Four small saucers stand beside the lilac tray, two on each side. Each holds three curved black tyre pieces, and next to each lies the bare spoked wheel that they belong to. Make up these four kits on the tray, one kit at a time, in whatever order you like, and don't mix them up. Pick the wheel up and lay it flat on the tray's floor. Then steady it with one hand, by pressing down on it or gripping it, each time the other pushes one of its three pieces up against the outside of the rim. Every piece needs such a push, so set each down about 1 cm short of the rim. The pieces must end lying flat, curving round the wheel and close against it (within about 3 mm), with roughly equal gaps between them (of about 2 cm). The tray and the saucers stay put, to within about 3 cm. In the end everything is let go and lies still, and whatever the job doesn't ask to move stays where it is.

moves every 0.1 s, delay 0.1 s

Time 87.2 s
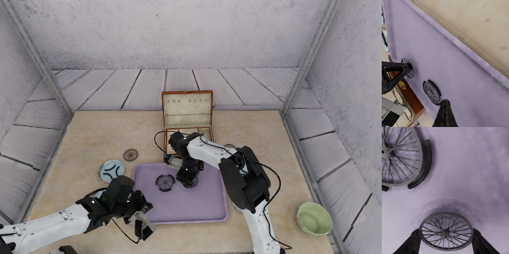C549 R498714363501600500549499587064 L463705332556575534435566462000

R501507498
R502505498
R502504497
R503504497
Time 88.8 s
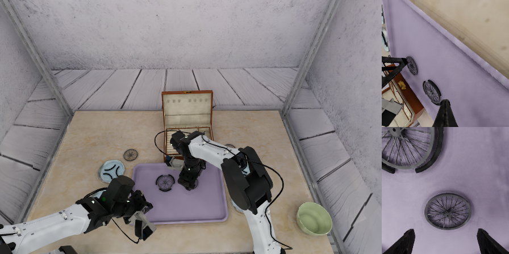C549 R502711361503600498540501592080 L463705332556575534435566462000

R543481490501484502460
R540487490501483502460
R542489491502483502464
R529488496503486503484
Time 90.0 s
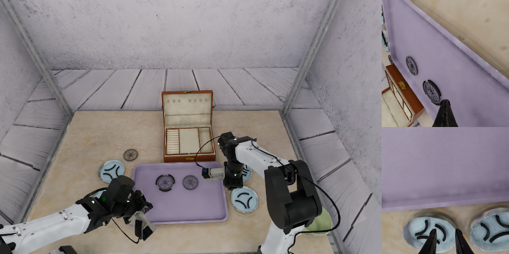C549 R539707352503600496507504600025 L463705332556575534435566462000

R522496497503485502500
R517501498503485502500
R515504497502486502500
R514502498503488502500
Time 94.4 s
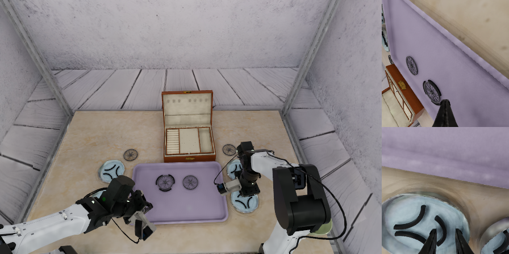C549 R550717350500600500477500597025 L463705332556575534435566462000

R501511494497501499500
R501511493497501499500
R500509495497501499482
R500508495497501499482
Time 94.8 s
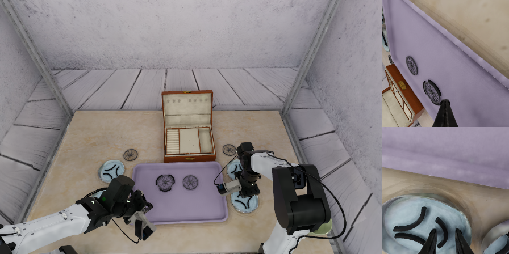C549 R550717350500600500477500597020 L463705332556575534435566462000

R501506494497500499492
R501504494497500499500
R500498497498500500500
R500493499500500500500
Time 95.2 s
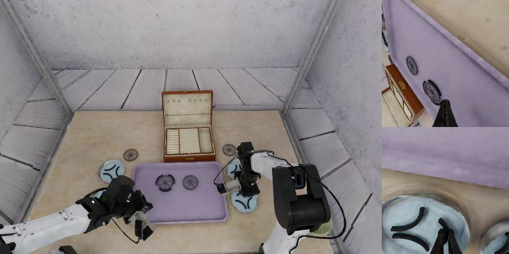C549 R550717350500600500478500597007 L463705332556575534435566462000

R500484499
R500475499
R497468501500495500500
R493463504501489500500
R480466507501485500500
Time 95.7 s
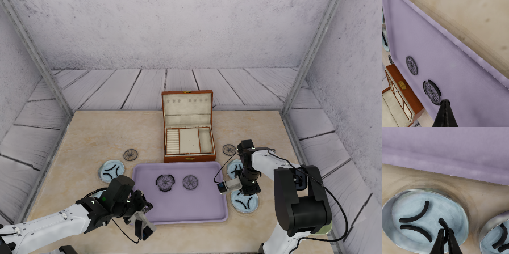C549 R550713350500600499477501597007 L463705332556575534435566462000

R468471507500483500500
R469478505500485500500
R467487506499487499500
R466494506498488499500
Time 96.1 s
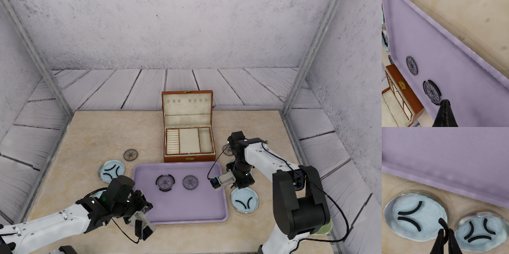C549 R542705353500600501463499593007 L463705332556575534435566462000

R463496509498488499500
R460495511500488499500
R460494512500488499500
R462494512500489499500
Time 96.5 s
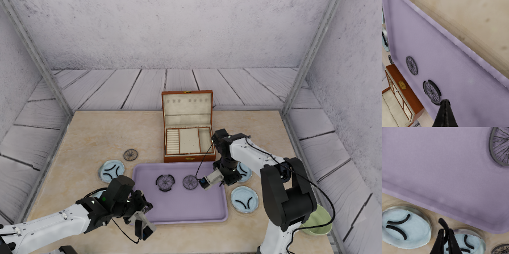C549 R529705356500600499451501587007 L463705332556575534435566462000

R461495511500489499500
R461495511500489499500
R463495510500489499500
R462495510500489499500
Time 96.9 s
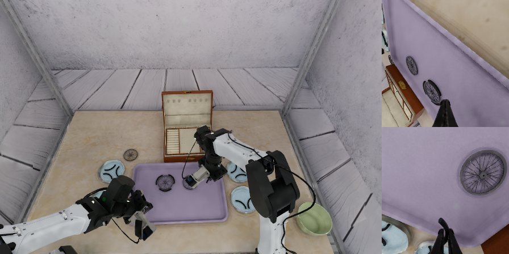C549 R516705360500600500441500580007 L463705332556575534435566462000

R461495510500488499500
R462496509500488499500
R461497509500487498500
R463498508499487498500
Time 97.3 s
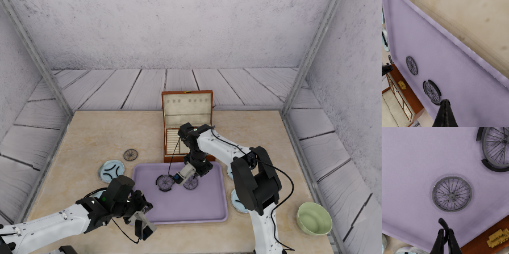C549 R503705364499600501432499574007 L463705332556575534435566462000

R466499507499488498500
R478499503499490498500
R485503500499490497500
R488505500499490498500
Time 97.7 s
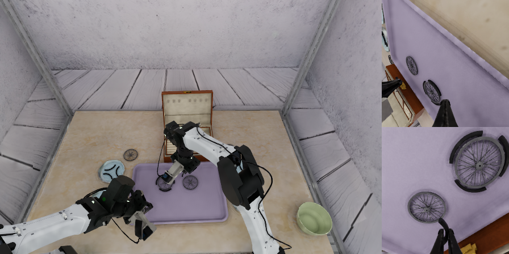C549 R492706367499600500425499567007 L463705332556575534435566462000

R487507502500490498500
R488507501500490498500
R489505501500491499500
R492501501501493499500
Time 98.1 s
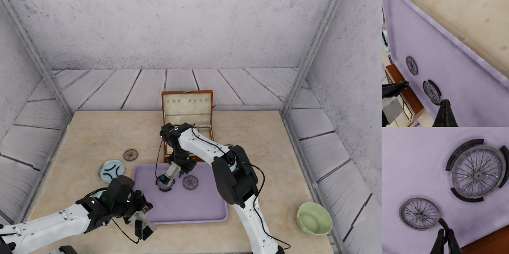C549 R489710368500600499421501561007 L463705332556575534435566462000

R495502500501492499500
R496503500501491499500
R497506500501489499500
R497509500501488499500
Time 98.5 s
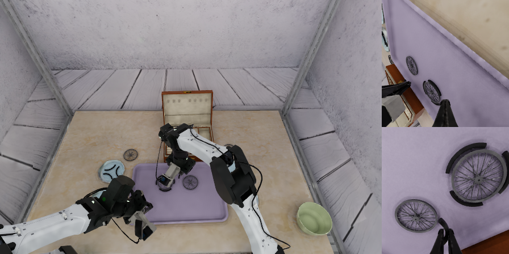C549 R488710368500600499418501557007 L463705332556575534435566462000

R497508499501490499500
R498507499500493499500
R498504499500495499500
R498503499500496499500
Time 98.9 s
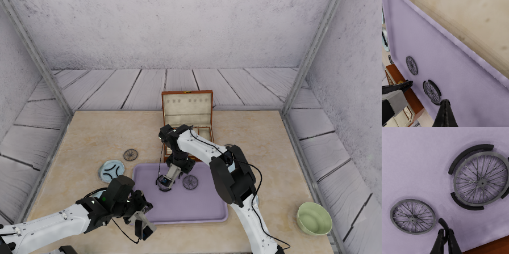C549 R488712368500600500414500552007 L463705332556575534435566462000

R498503498500497499500
R498502499500497499500
R498502499
R499501499
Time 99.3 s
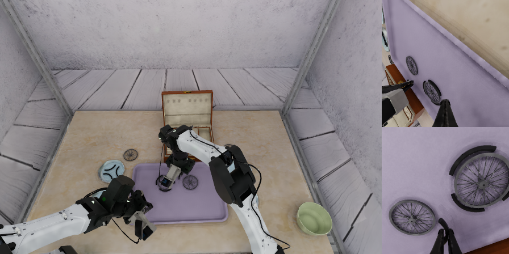C549 R488712368500600499413500550007 L463705332556575534435566462000

hold
R500498501
R500498501
R500498501
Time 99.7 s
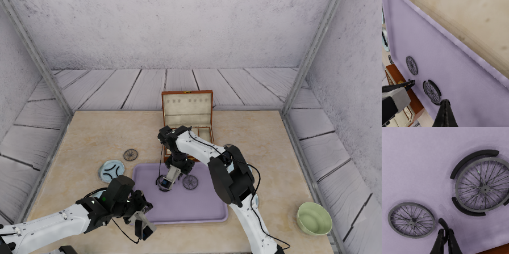C549 R488713367501600499413501549007 L463705332556575534435566462000

R500498501
R500498501
R500498501
R500498501
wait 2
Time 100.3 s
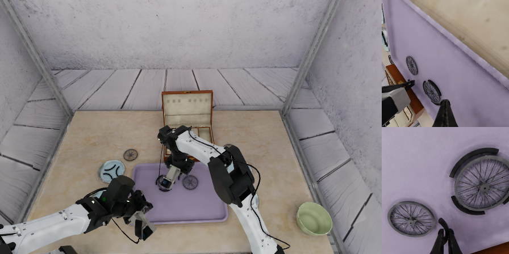C549 R488713368501600499413501549007 L463705332556575534435566462000

hold
R499504498500495500500
R498509496500489499500
R499511496500490499500
R500514497500493499500
R501513498500496499500
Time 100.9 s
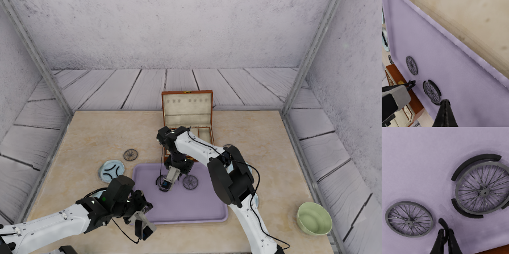C549 R487713367501600500410501543007 L463705332556575534435566462000

R502511499
R502509499
R502509498
R502508498
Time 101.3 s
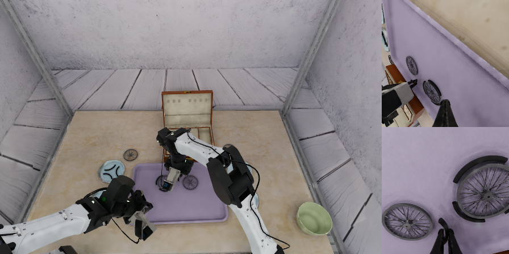C549 R487714367501600501409501541007 L463705332556575534435566462000

R502508498
R502507498
R501506499
R500505499499500500506
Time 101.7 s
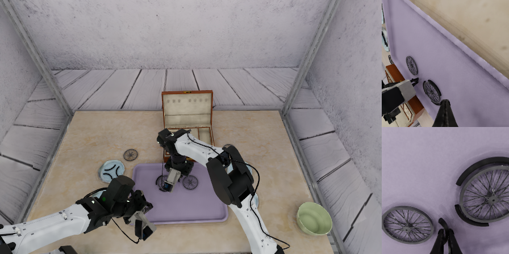C549 R487716367501600500408501540007 L463705332556575534435566462000

R500504499499500500506
R499491501501500501505
R497478503502500503500
R499476501501500502500
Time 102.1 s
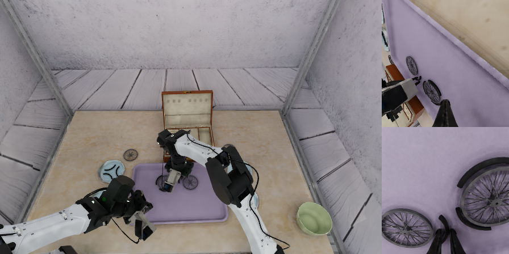C549 R487717367502600500408502540013 L463705332556575534435566462000

R500475499500500500500
R502471499500509501500
R504469498500517501500
R513468494500524501500
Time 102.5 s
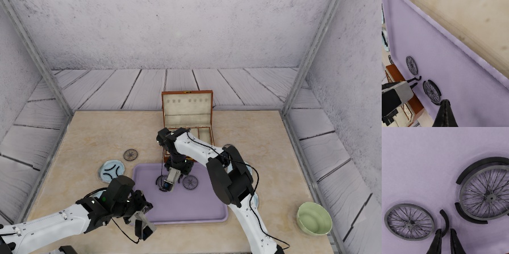C549 R488715367503600499409503542013 L463705332556575534435566462000

R521465491501528502500
R529466487502530502512
R536470486503531502512
R537477488503532503506
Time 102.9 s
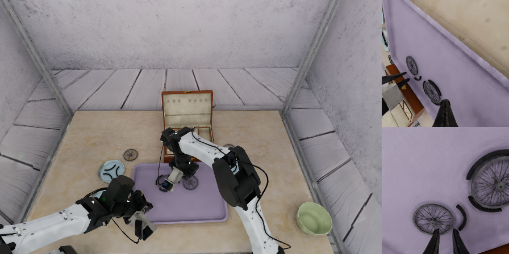C549 R494710362504600497421506561021 L463705332556575535435566462000

R535483490504532503500
R533485492505532504500
R532485492505532504500
R532485492506531504500
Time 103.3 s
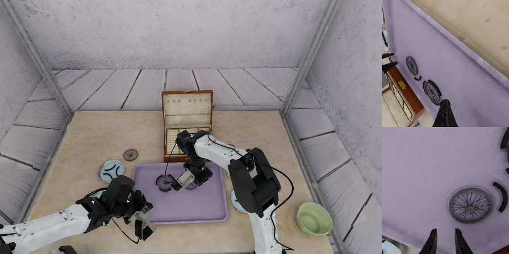C549 R507708356505600495442507581024 L463705332556575535435566462000

R532485492506531504500
R532486492506531503500
R532487492505531503500
R533488492505531503500
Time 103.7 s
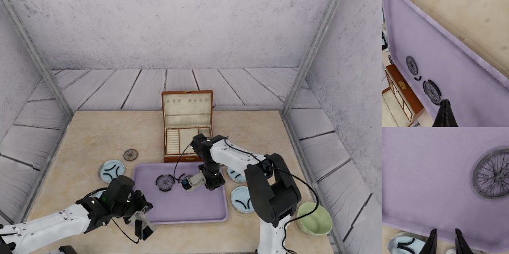C549 R519707351504600496467506594024 L463705332556575535435566462000

R534489490505531503500
R533489490505530503500
R533489490505530503500
R533490490505530503500
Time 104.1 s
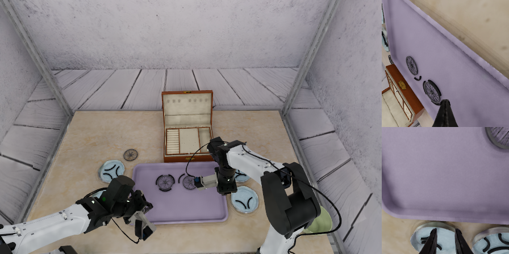C549 R531707346504600496496505600024 L463705332556575535435566462000

R533491489505530502500
R521492494504522502500
R518495496504520502500
R517498497504519502500
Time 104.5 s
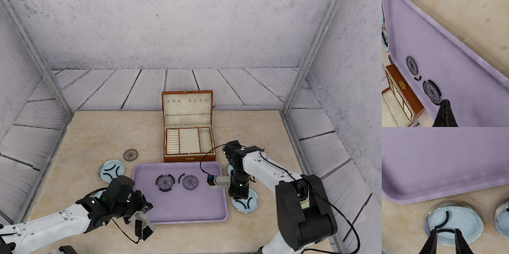C549 R541706342503600496521503598024 L463705332556575535435566462000

R519499494504519502500
R513496499505514502500
R506498503505514502500
R502502505505514502500
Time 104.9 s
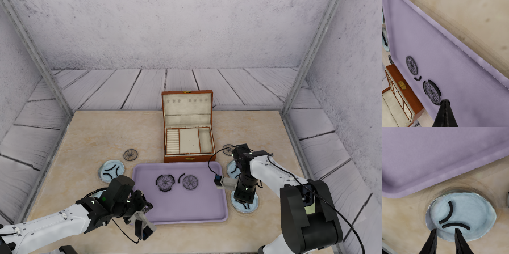C549 R547708340503600495535503594024 L463705332556575535435566462000

R502504504504515502500
R502504504504514502500
R502503505504513502500
R501504505504516502500
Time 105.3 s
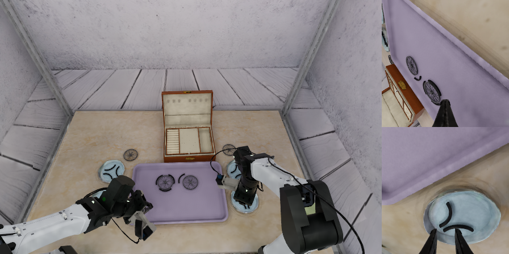C549 R548711339503600496545502589024 L463705332556575535435566462000

R500505505504520502500
R499505505503520502500
R499502505503516502500
R499499506503511502500
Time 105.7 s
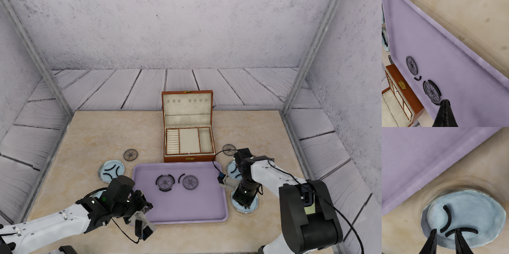C549 R548713339503600497557501582024 L463705332556575535435566462000

R499498505503507502500
R499497504502505502500
R499497503502504502500
R500497503502504502500
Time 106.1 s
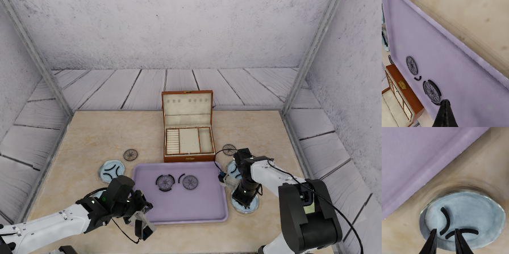C549 R548713340502600498561500579024 L463705332556575535435566462000

R499497503502503502500
R499497503
R498497502
R499497502
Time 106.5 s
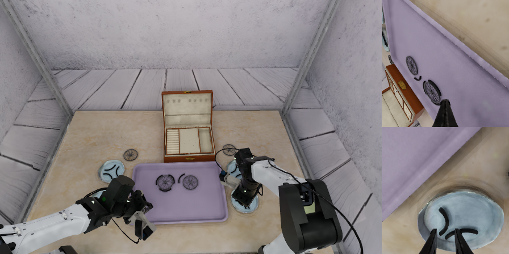C549 R548713340501600498563501578024 L463705332556575535435566462000

R499498501
R500498501
hold
hold
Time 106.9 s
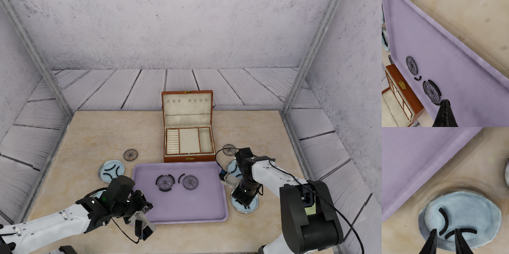C549 R548713341501600499563500577024 L463705332556575535435566462000

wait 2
R500504500500502499500
R501508500499504499500
R501511500499504499500
R501514500
R501517498
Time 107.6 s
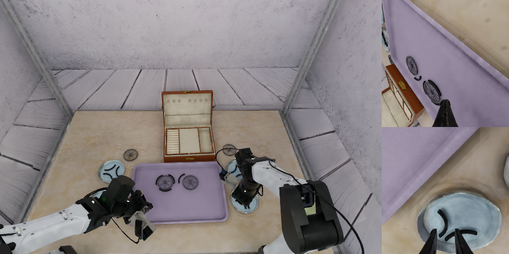C549 R548714341500600500565500576024 L463705332556575535435566462000

R502518496497501499500
R502515496497500499500
R501512497497500499500
R501508498
